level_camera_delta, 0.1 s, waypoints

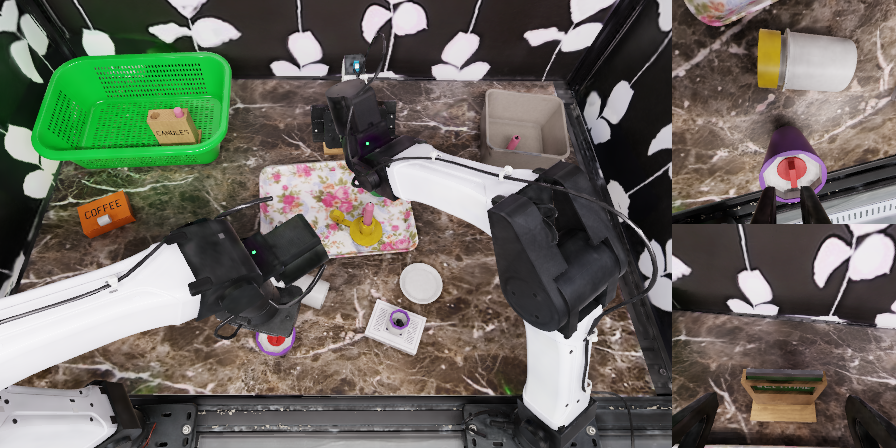R 31 571 523, -8 45 89, 100 1 9, 92. L -90 608 154, 6 100 5, 97 -5 -25, 18. Camera 719, 1 89 45, 100 -1 0

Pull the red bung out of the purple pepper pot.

R500502501499500498501 L500502488498498504499
